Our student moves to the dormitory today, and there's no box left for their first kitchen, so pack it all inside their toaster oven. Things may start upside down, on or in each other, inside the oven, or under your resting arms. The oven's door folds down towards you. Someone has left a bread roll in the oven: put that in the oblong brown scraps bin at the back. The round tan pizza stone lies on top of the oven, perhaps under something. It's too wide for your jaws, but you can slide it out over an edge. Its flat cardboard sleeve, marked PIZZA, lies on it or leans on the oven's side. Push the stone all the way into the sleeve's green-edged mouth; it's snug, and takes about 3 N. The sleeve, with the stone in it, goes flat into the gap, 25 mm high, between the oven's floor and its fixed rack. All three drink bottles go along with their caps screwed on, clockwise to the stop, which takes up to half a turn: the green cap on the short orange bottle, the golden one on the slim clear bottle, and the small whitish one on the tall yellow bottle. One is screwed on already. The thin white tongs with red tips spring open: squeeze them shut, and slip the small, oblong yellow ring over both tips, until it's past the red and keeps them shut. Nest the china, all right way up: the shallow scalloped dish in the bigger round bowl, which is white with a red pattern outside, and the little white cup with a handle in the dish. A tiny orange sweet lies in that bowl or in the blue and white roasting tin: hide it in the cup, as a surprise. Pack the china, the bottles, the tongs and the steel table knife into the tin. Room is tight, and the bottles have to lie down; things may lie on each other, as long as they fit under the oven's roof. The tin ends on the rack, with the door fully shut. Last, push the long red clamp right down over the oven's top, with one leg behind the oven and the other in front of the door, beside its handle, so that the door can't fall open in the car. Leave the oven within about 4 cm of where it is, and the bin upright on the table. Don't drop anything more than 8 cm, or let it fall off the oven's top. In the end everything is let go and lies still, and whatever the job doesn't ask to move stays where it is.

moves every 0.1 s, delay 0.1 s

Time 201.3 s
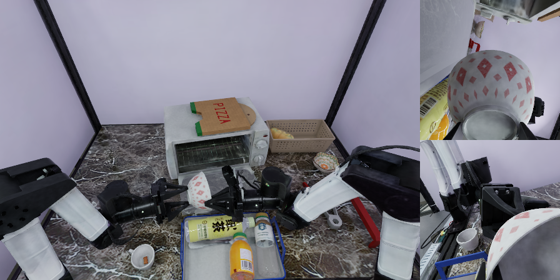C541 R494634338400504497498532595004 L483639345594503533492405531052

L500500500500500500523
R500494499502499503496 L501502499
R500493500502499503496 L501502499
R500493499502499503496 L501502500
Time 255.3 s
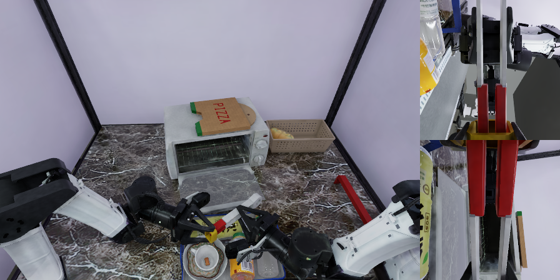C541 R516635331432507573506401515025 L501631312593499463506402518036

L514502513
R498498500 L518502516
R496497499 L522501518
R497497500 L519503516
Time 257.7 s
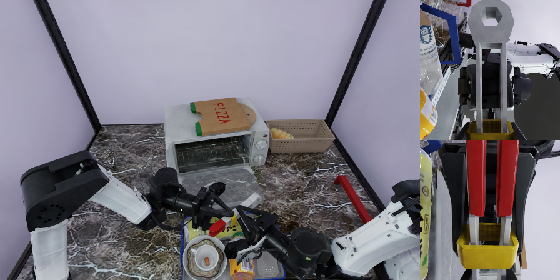C541 R515634331432507573507401515025 L513633323594499466506402518036

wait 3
L500500498501501499533
L500500498501501499533
L500500498501501499531
L498499505
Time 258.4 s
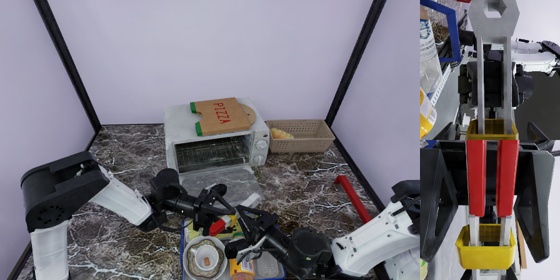C541 R515634331432506573508401515025 L514633320593499464506402518068

R501502500 L497500509
R501502500 L498500508
R501502500 L498500507
R501502500 L498499506
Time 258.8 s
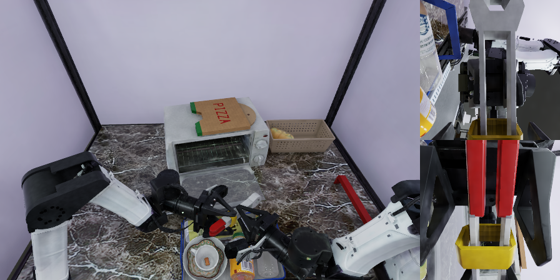C541 R515634331432506573508401515025 L514633320593499464506402518068

R501502500 L499498504
R501502500 L489495502500501500500
R501502500 L479493502500503500500
R501502500 L468492510498501502500
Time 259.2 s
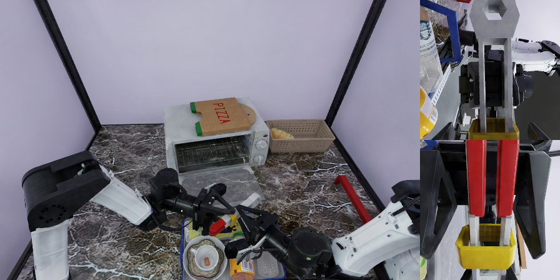C541 R515634331432506573508401515025 L512633323593499464506402517068

R501502500 L460492513497499504500
R501502499 L457493512497493507500
R501502500 L458496509497488509500
R501509496496495493490 L467502498499483512500
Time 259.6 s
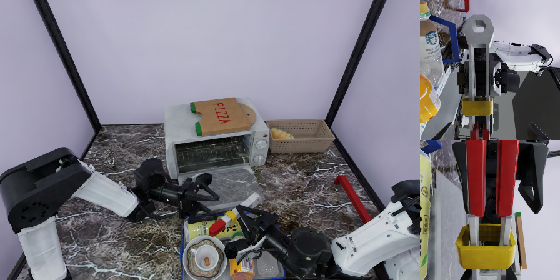C541 R515634331432506573507401515025 L500628329596500471506402518068

R501517492493489486490 L475508490501480514500
R502516490489486484490 L482516486501476517500
R504516490487485484490 L485524485501474519500
R505520489485484483490 L485531484500473522462
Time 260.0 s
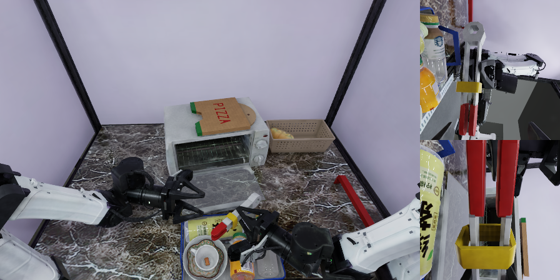C541 R517634330427517566496402520025 L494624326599508490509401514068

R504521488484484482490 L483535486501471525462
R503519487483483482490 L480537488504471528476
R502513486482482483490 L477539489506472531500
R502510485482482483490 L474543491509473535500
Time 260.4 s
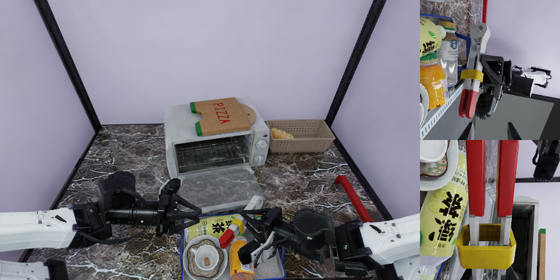C541 R520639328423537552477408530025 L492624318597522511521403512030

R504510484481481482490 L472545493511474538500
R506510483482480479490 L472538493515477540500
R508510483483479477490 L473528494518479540500
R510510483484478475490 L472524495519482540500
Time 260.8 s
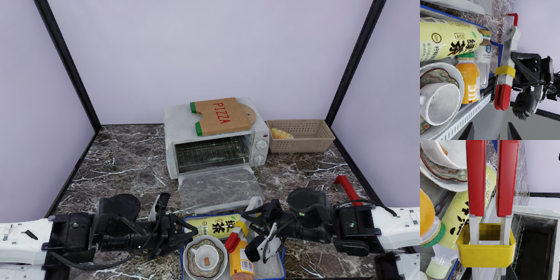C541 R522639327425557534457419540025 L489631310583548528548413508030

R512510482485477474490 L471525495520483541500
R514515482485477471490 L469526497519484541500
R517517482486476469490 L468525498519486541500
R519517482487475468490 L466520500519487539500
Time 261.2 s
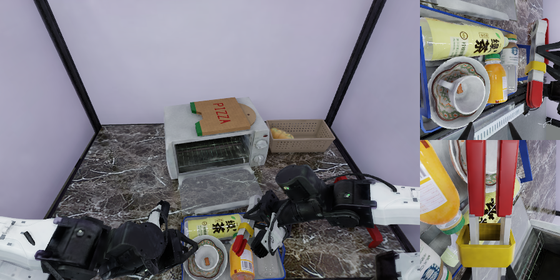C541 R524640325437576515433436538025 L488636304560568542575434500030

R521516482489475467490 L466516501519488538500
R520515483491473466490 L465514499520489538500
R518513483492472466490 L465512499520490539500
R513510485494474471490 L466509499520490538500
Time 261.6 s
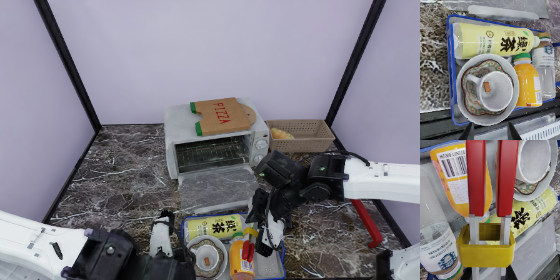C541 R526643325460592499411461524025 L485641300533578554592461499030

R510508487496477475490 L467505499521490537500
R511506486497483482490 L473502499519491531500
R511504487497488488490 L478499498518493526500
R511503489497493492490 L479494503515495518500
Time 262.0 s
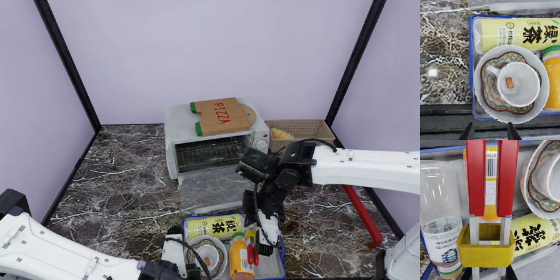C541 R527644324476597493403477509025 L484646296507577563599488504030

R509502491498496494490 L480490506513497513500
R507501493498497495490 L480487509511499509500
R506501493498497495490 L482487509510501508500
R504500494498498496490 L485489508509502507500
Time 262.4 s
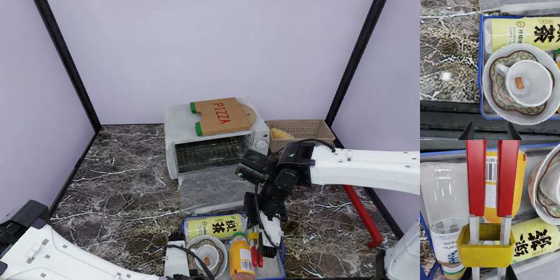C541 R529644323479597491402480507025 L483646295500575566599493508030

R502500495498498497490 L486489508509502507500
R501501497 L487491507508502506500
R501501499 L489493506506501506500
L491495505504501505500
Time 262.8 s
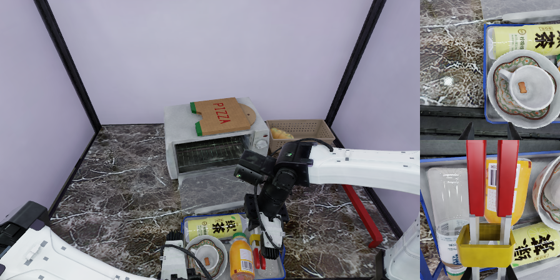C541 R529644322482598490402482506025 L481644297499571570600496506030

L493498503502500503500
L496500501
L498501500
hold
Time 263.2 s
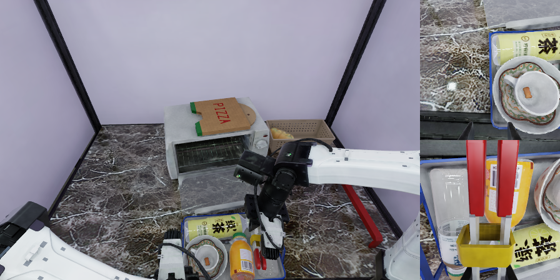C541 R529644322482598490402482506025 L479643298497570572600498506030

hold
hold
hold
hold
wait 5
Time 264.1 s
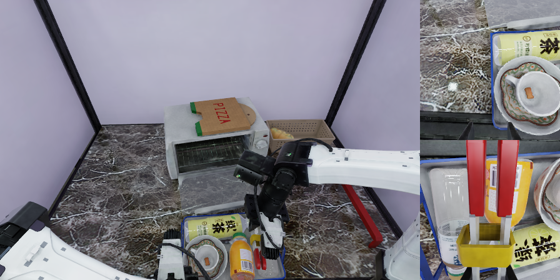C541 R529644322482598490402482506025 L479643298497570572600498506030

hold
R498508502501500499490
R496516505501500497490
R496515505501500497490
R496518505502500497490
R496515505503500499490
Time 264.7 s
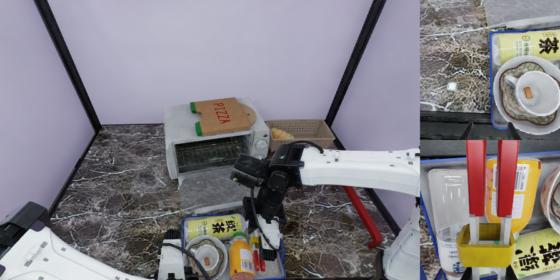C541 R529648322486598487401487506025 L479643298497570572600498506030

R496515505503500499490
R498517504503500499490
R501518503503500498490
R503517501503500498490
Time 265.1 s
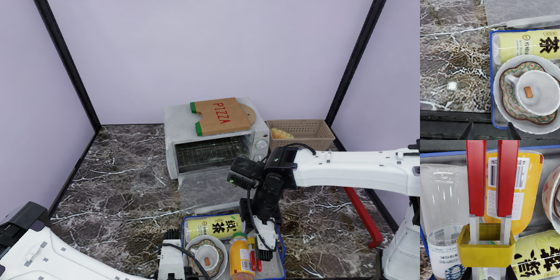C541 R527651323485598488401486506025 L479643297497570571600498506030

R505516500502500498490
R506517500502500497490
R506517499501500497490
R506516499501500497490
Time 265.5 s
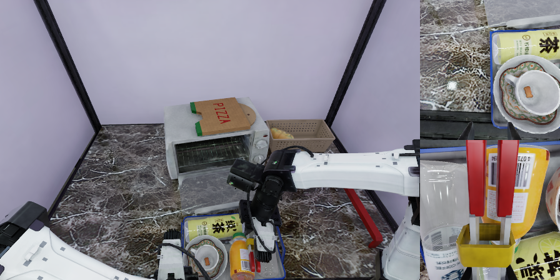C541 R527653323486598488401486506025 L479643297497570571600498506030

R506514499502500497490
R506511499
R505510499
R505509499
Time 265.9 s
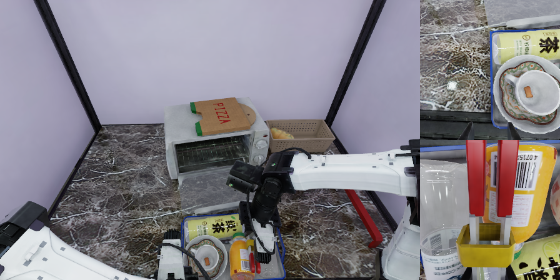C541 R527654323486598488401487506025 L479643297497570571600498506030

R505509499502500498518
R505508499501500498518
R503504501501500499517
hold
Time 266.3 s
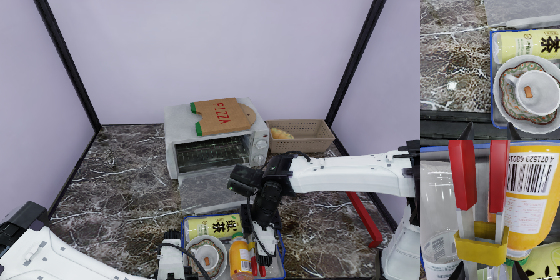C541 R529656323488599489401489505042 L479643297497570571600498506030

hold
hold
hold
hold
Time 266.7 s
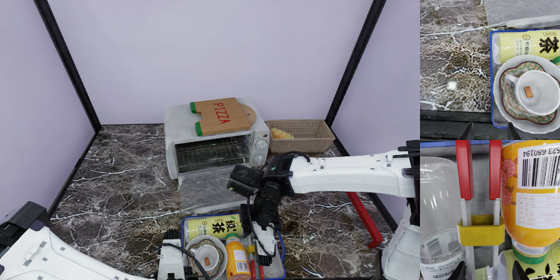C541 R529656323488599490401488505042 L479643297497570571600498506030

hold
hold
hold
hold
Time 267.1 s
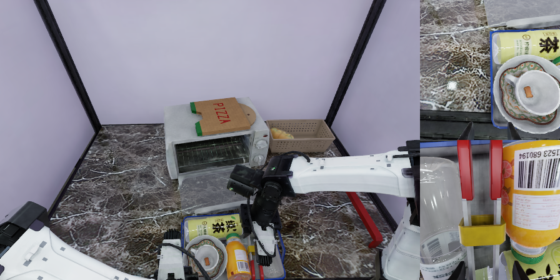C541 R529656323488599490401488505042 L479643297497570571600498506030

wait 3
R505491497499500498500
R509482495498500497500
R507470496
R502458498
R493449503502503506500
R489446504503505509500
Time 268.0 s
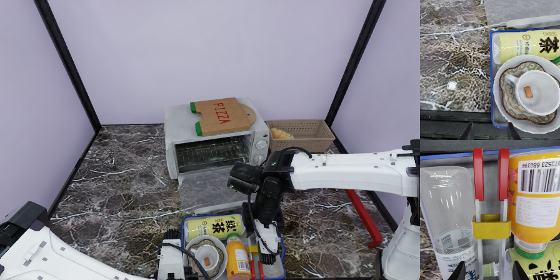C541 R530650323490599489401491505042 L479643297497570571600498506030

R493457501502511510500
R495468499501517511500
R499480496499522511500
R501488494498525511500
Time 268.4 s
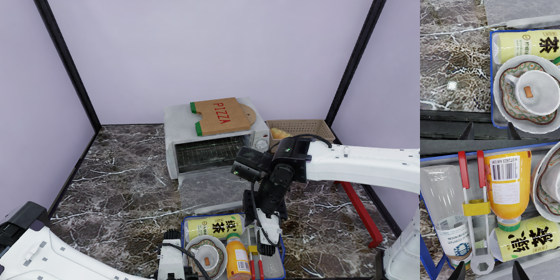C541 R529640323482598493403483515042 L479643297497570571600498506030

R500493494497527512488
R496494495497529514488
R494493495498529515492
R492492496498530516500
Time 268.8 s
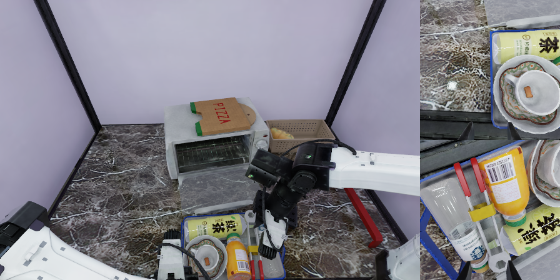C541 R533641320474597496411478539030 L479643297497570571600498506030

R492492497499530516500
R492492500500531516500
R493492501500533516500
R493491502500534517500
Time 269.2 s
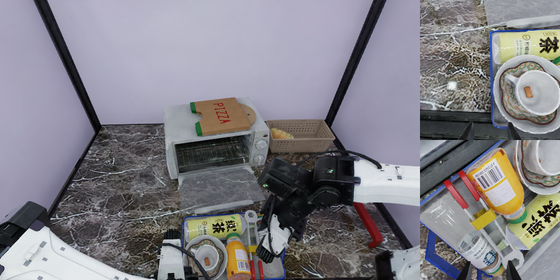C541 R534642317465594503426471561030 L479643297497570571600498506030

R494491503501536517500
R495491503501538518500
R496492503501540518500
R497491504501542519500
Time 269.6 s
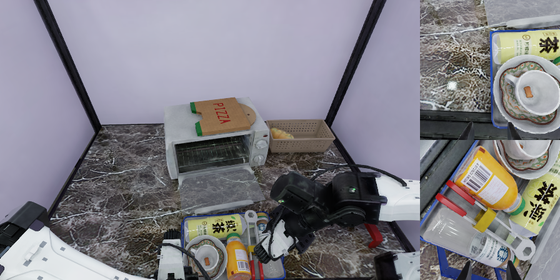C541 R536642314459590515451464579030 L479643297497570571600498506030

R498491505500543520500
R499491505501545521500
R501491504501546522500
R502492503501547522500
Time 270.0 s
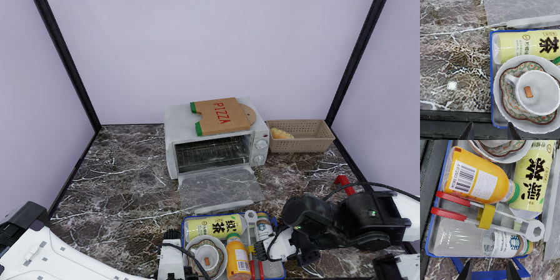C541 R538644312457585530484461591030 L479643297497570571600498506030

R503492503501548523500
R504492503500550523500
R506493502500550523500
R509496501500549521500
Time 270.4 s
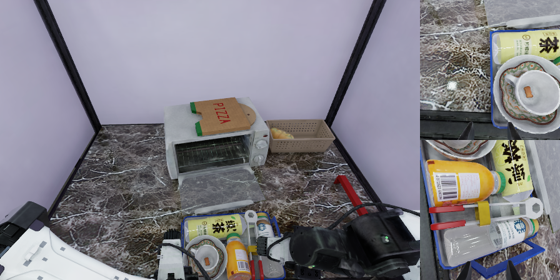C541 R540644309459579545525462589030 L479643297497570571600498506030

R510495501500548520500
R509492500501547521500
R506487500502546522500
R504485499502545523500
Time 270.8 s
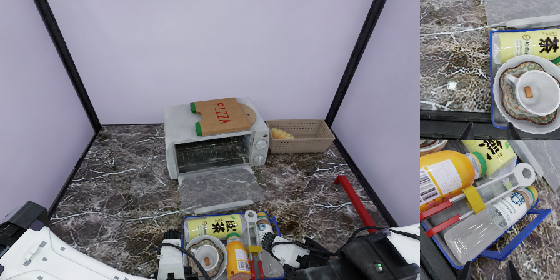C541 R543647307472577558561468573030 L479643297497570571600498506030

R505486499503544522500
R507486499503543521500
R506487498503542521500
R506487497503542521500
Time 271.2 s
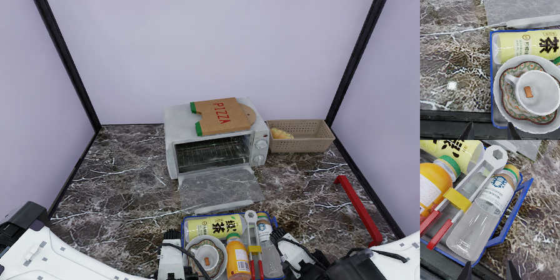C541 R545646305485574565587479544030 L479643297497570571600498506030

R503487497504539522500
R500488496503535522500
R500489498503525517500
R499490500503516511500
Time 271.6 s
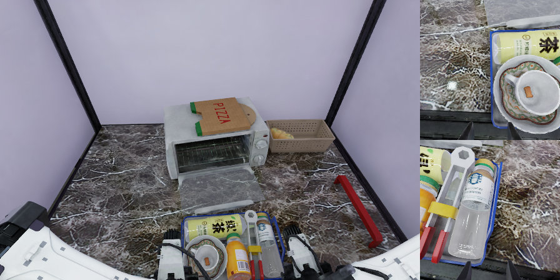C541 R546645303495572570599495512030 L479643297497570571600498506030

R499491501502509506500
R498492501502504503500
R497492500502502502500
R497492500502501502500
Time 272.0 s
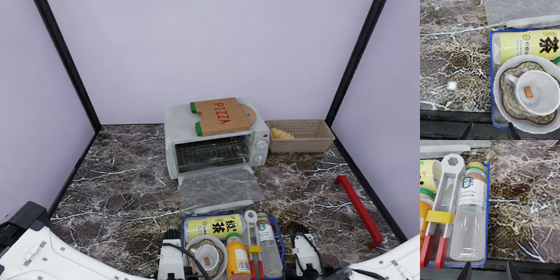C541 R547645304497571570600499505030 L479643297497570571600498506030

R497493501
R498496501
R499497502
R499498501
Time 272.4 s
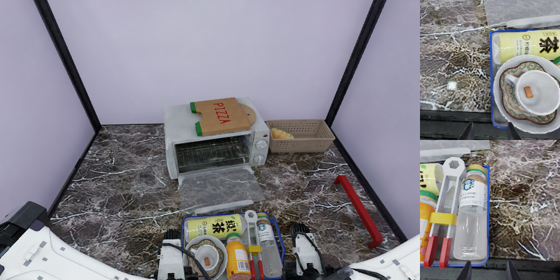C541 R546644303497571570600500504030 L479643297497570571600498506030

R498498501
R498498501
R498499501
hold
